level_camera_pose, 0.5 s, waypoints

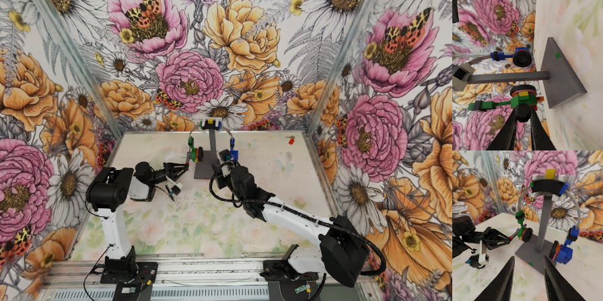R -29 638 462, -50 22 84, 86 0 51, 44. L -197 781 548, 90 3 44, -5 100 3, 20. Camera 887, 0 77 64, 100 0 0
R493660366450522584586500551044 L451695387590503544495600503020

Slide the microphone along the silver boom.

R493660366450522584586500552044 L451695387590503543495600503035
